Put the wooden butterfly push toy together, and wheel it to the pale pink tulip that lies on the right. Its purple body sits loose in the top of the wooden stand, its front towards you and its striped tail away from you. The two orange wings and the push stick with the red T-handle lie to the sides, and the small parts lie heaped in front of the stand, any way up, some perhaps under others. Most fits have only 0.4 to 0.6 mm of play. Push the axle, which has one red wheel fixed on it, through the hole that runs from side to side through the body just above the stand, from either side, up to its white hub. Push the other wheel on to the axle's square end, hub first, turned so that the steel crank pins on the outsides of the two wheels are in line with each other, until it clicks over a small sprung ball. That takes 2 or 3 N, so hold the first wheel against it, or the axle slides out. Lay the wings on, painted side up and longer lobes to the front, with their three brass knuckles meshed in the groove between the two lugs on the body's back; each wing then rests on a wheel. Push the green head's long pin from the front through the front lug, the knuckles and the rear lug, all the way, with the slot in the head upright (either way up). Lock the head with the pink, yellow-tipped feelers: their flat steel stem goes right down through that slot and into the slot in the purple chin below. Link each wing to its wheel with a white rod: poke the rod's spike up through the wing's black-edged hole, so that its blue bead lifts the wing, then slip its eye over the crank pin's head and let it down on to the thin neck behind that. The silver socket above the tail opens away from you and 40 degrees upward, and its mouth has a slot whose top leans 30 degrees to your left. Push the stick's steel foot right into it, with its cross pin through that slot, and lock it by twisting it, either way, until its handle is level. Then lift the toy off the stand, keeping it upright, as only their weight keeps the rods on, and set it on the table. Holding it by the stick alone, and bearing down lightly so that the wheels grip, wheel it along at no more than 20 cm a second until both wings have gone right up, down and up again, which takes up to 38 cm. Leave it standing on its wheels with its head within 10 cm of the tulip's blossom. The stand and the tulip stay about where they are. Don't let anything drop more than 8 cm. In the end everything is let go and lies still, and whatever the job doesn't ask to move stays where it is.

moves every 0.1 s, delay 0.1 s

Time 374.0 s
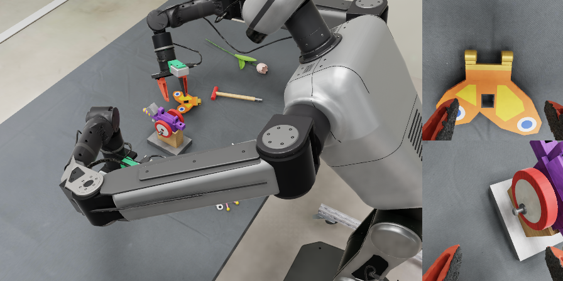C547 R475715496524583450426482435059 L438731422505600494451497413060

R523533539515465513500
R520529540515464513500
R517525539515465511500
R514520536514467508500
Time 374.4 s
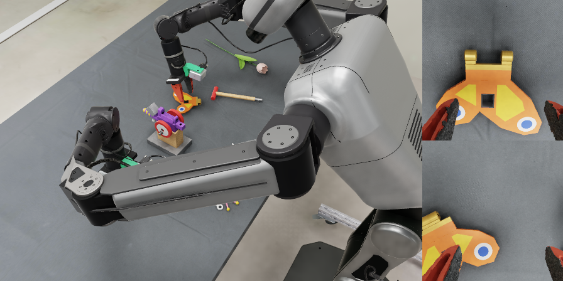C547 R481726511522596483472490405059 L438731422505600494451497413060

R511515530511472506500
R508510521508479504500
R507507513505488502500
R506505506502495500500
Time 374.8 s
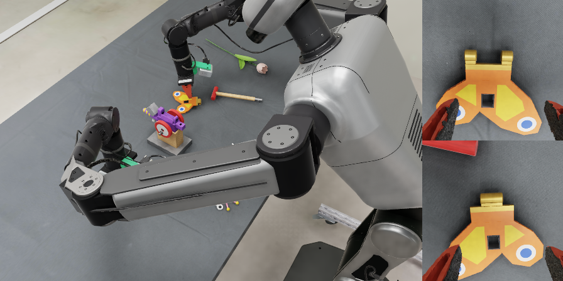C547 R483729520517599502503501400059 L438731422505600494451497413060

R504504501
R503503500
R503503500
R503504500
R503503500
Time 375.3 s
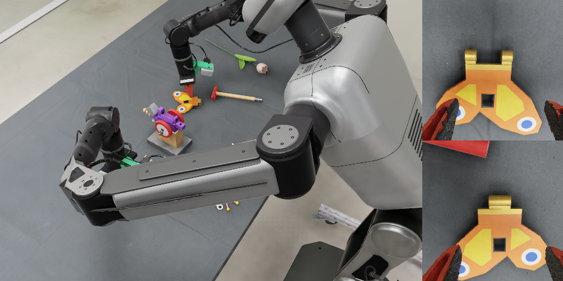C547 R483729521517599502504502400059 L438731422505600494451497413060

R502503500
R501502500
hold
hold
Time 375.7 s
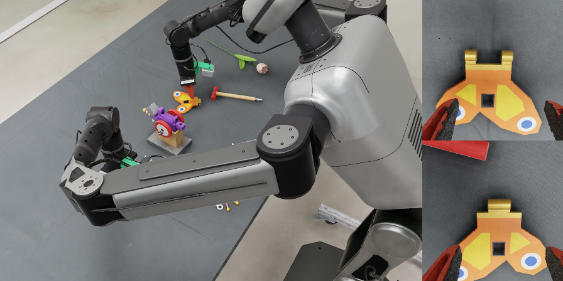C547 R484730520518598502504502400059 L438731422505600494451497413060

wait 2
R500505500 L502505501501501500500
R500510500501500500500 L504509502
R500513500 L505511502501501499500
R500512498 L507512502502501498500
R499511498500501501500 L506511502
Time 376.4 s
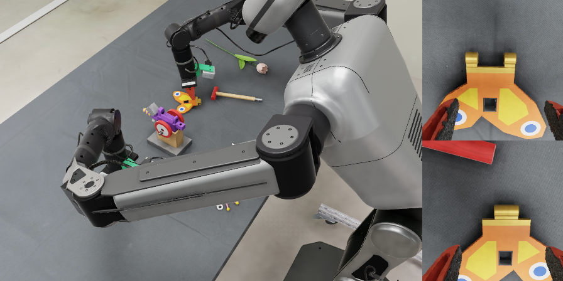C547 R485734522518598504504503400059 L439734423505600496449499414060

R498507498 L504509500
R500507498 L503508500
R500506499 L503508501
R500507499 L503509501
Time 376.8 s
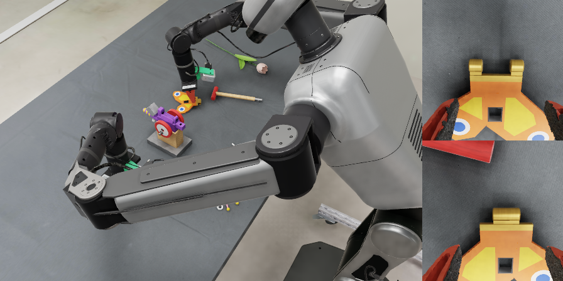C547 R485736522518598504504503400059 L440736423505600496449499414060

R499507499 L503509500
R499506498 L502508500501500499500
R499505498 L502507500
R499505498 L502507500
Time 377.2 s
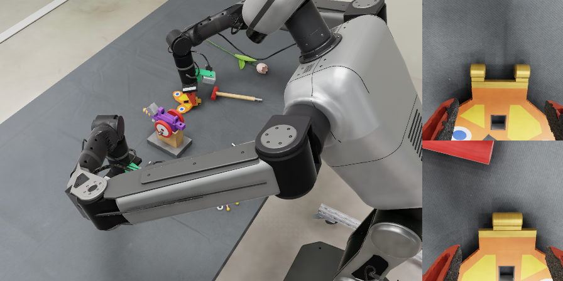C547 R485738522518598504503503400059 L441738423505600497449500414060

R499504499 L502506500
R499504499 L503506500
R499504499 L502506500
R499503499 L502506500
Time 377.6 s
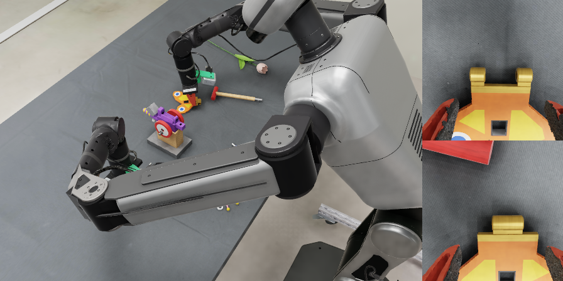C547 R485739522518598504503503400059 L441740423505600497449500414060

R499503498 L502505500
R499503499 L502505501
R499503499 L502505500
R499502499 L502505500
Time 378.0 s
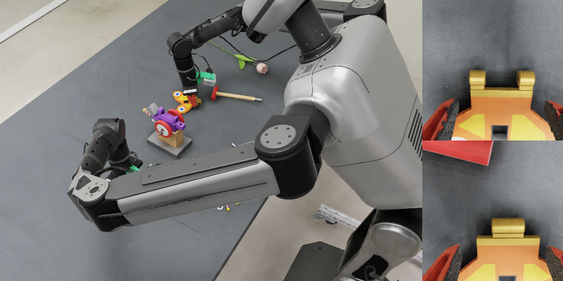C547 R485741522518598504503503400059 L441741424505600497449500414060

R499502500 L502505500
R499502500 L501505500
R500503500 L502505500
R500503500 L502505500
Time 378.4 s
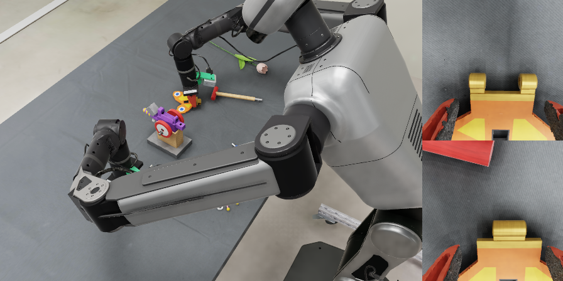C547 R485741522518598504503503400059 L441742423505600497449500414060

R500503500 L502505500
R500502501 L501504500
R500501501500500501460 L501503500501500499460
R499500501500500501460 L501502500501500499460
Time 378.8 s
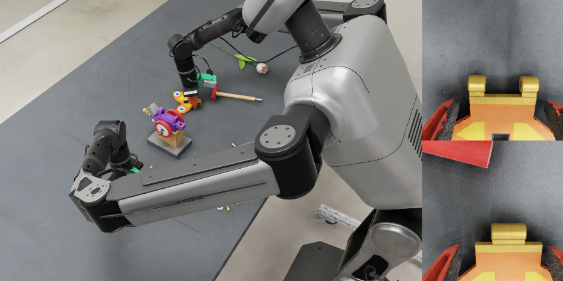C547 R486742522517598504503503400045 L441743424505600497449500414047

R499500500500500500460 L502502499500500499460
R499500499500500500460 L502502499500500499460
R499500499500500500460 L501502499500500499460
R500500500500501500460 L501502499500500499460
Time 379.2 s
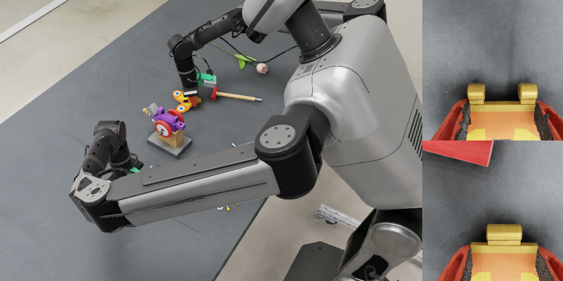C547 R485742522517598504504503400042 L441743424506600497449501414043

L501502499
L501502499
L501502499
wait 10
L501495500
L501489500
L501484500
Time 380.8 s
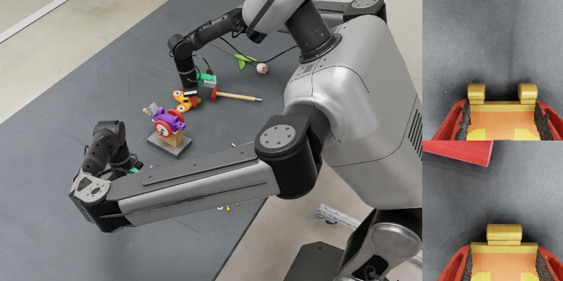C547 R485742522517598504503503400042 L442742424507600497448501414043

L500481501
L501482499500499502490
L506485497500498502490
L510488495500498502490
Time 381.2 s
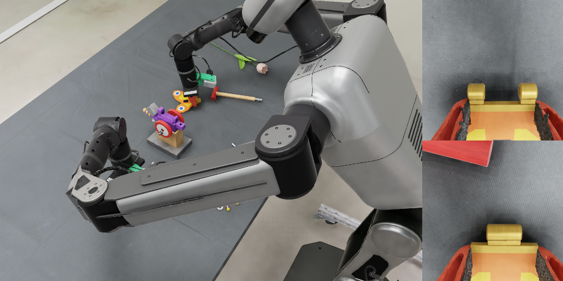C547 R486742522517598504503503400042 L444739423508600498450502413043

L509489495500498502490
L509489496500498502490
L508490496
L509493496500498502490
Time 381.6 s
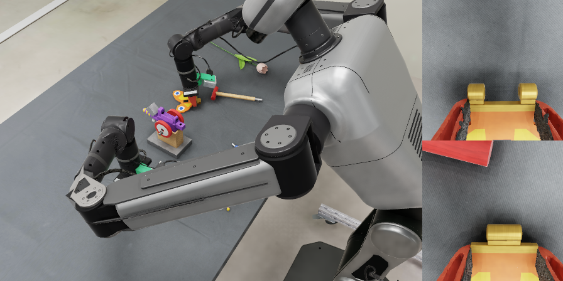C547 R486742522517598504503503400042 L450736421508600498453502412043

L510496495500498502490
L511497494500498502490
L511498494499498502490
L509498495499498502490
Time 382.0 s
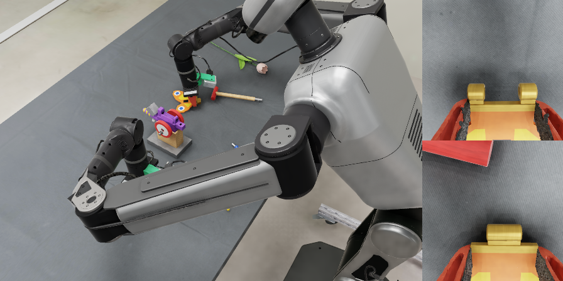C547 R486742522517598504503503400042 L455736419507600498457501410043

L508498496
L507498496500499501490
L506497496
L503497498
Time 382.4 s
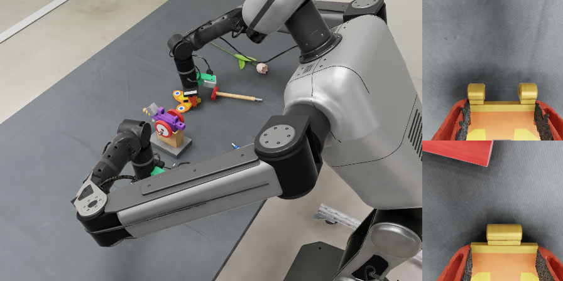C547 R486742522517598504503503400042 L459737418507600498459501409043

L501499499500499502490
L499501499
L500503499
L499502499
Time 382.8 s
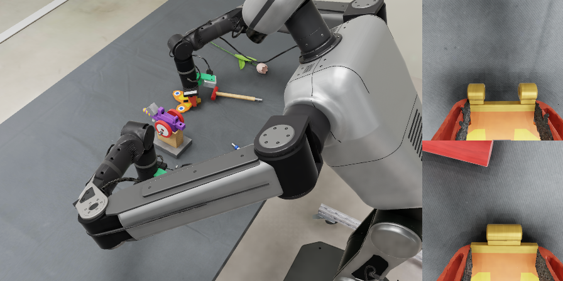C547 R486742522517598504503503400042 L460739417506600497460500408043

L499502500
L498501501
L498500501
L498500501
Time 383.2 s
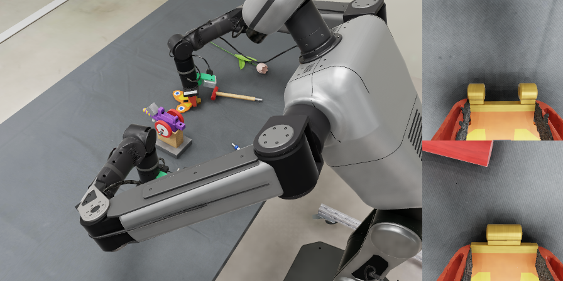C547 R486742522517598504503503400042 L461740417507600497460500408043

L498500501
L498500501
L498499501
L497499501
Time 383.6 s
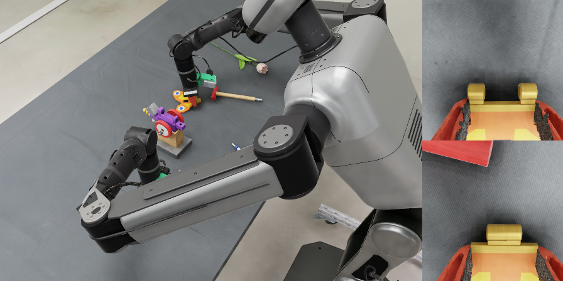C547 R486742522517598504503503400042 L461742416506600497460500408043

L497499502
L497499502
L497498502
L497499502
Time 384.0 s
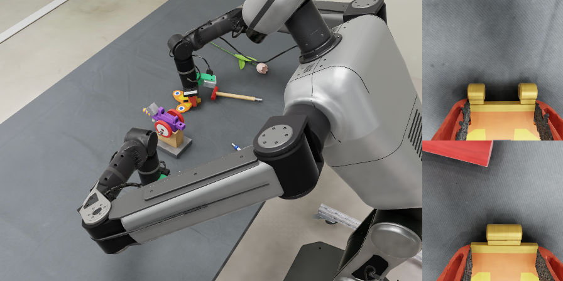C547 R486742522517598504503503400042 L461742416506600497460499408043

L497499502
L497500502
L497501502
L497502502
L497503502
L497503502501499501514
L497503502501499501514
L497502502500499501512
hold
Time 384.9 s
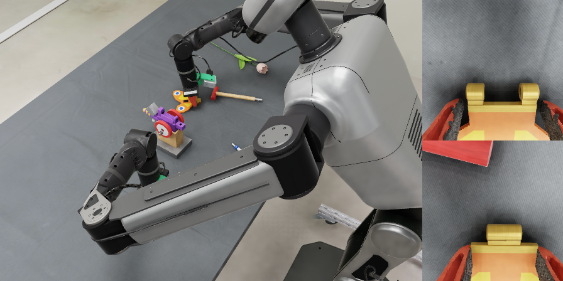C547 R486742522517598504503503400042 L461743416506600497461500408055

hold
hold
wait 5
L499494500
L499488500
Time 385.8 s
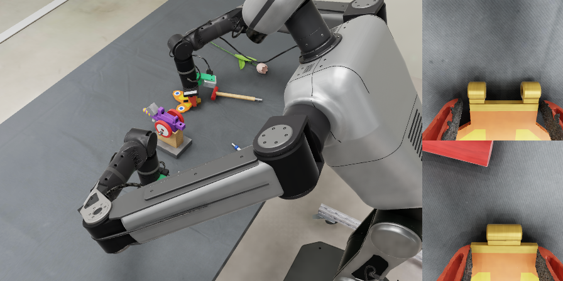C547 R486742522517598504503503400042 L461743417506600497461500408055

L499483500
L498481500
L498484499
L498484498
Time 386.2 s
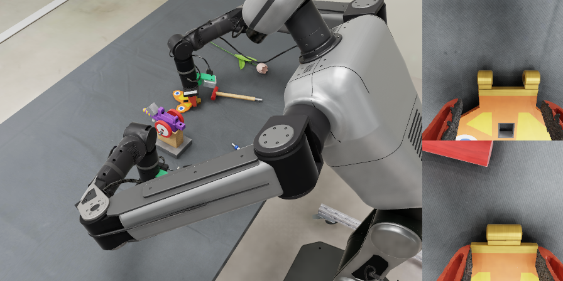C547 R486742522517598504503503400042 L460738418506600498461500408055

L499483498
L498481499
L498482499
L499488498
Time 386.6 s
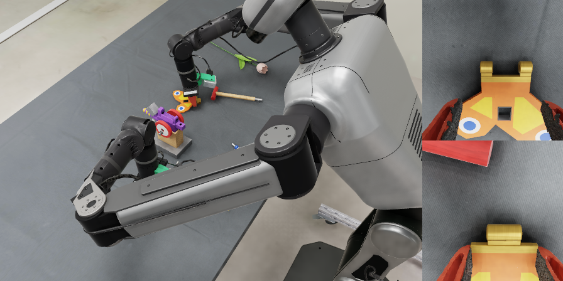C547 R486742522517598504503503400042 L460733418506600498461500408055

L499494498
L500497497
L500497498
L500497498
L500497498
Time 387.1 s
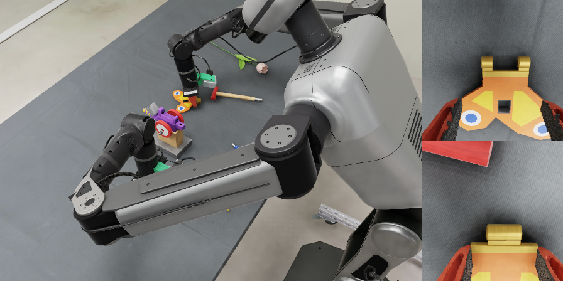C547 R486742522517598504503503400042 L460732418506600498461500408055

L499498498
hold
hold
hold
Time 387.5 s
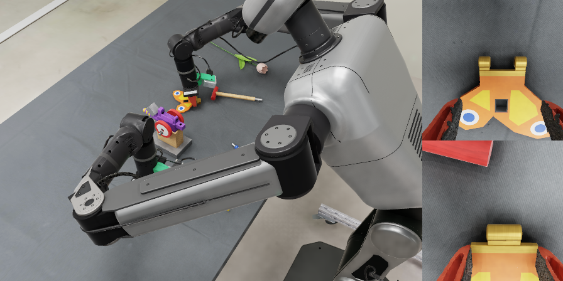C547 R486742522517598504503503400042 L460731418506600497461500408055

hold
L500505500
L500509500501500500500
L500512500
L500513499501499500500
L499511499
L499508500
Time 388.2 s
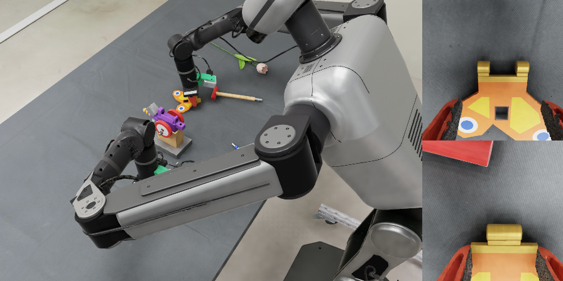C547 R486742522517598504503503400042 L460734417506600498461500408055

L500508501
L500508501
L501509501501499499500
L501508501
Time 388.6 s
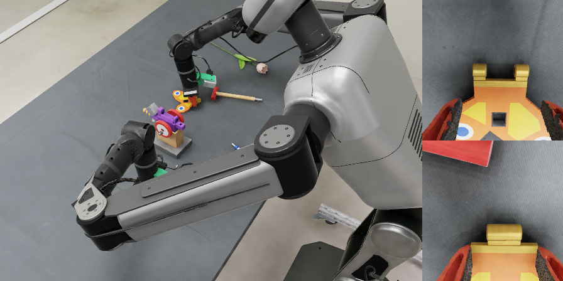C547 R486742522517598504503503400042 L460737417506600498462501407055

L500508501
L500507501
L501506501
L501506501
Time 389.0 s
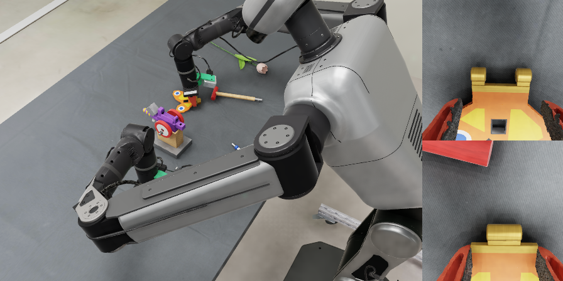C547 R486742522517598504503503400042 L460739417506600498463501407055

L501506502
L500505502
L501505502
L501505502
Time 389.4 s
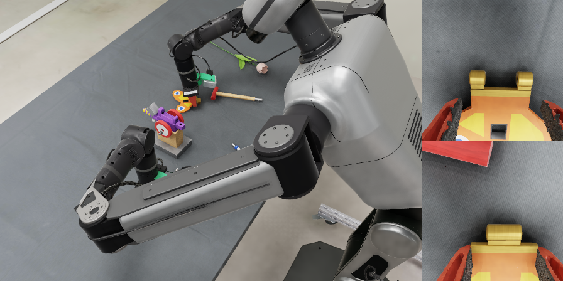C547 R486742522517598504503503400042 L460740416506600498463501407055

L501505502
L501505502
L500505502
L501505502
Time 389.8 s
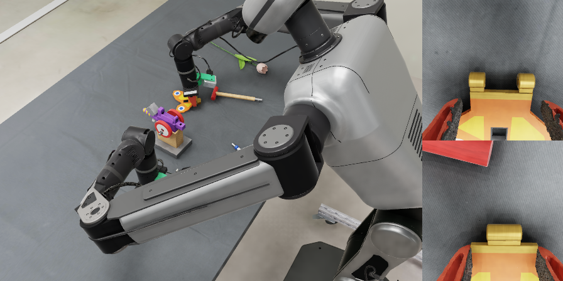C547 R486742522517598504503503400042 L460741417506600498463501407055

L501505502
L501505502
L501505502
L501504502
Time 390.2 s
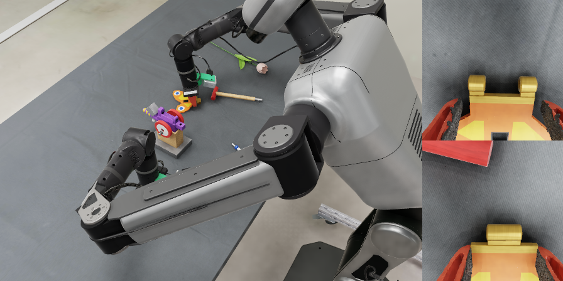C547 R486742522517598504503503400042 L460742417506600498463501407055

L500504501501500500460
L500503502501500500460
L500502501500500501460
L500502501500500501460
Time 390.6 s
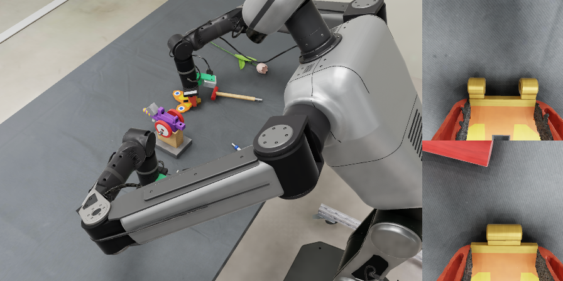C547 R486742522517598504503503400042 L460742417506600499463501407043

L500503501501500500460
L501502501
L500502500
L500502500
L500502500
L500502500
L500502501
L501502500
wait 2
L500502500
hold
L500502500
L500502500
R500495500 L500496501
R500490500 L501490500
R500486500 L501484500
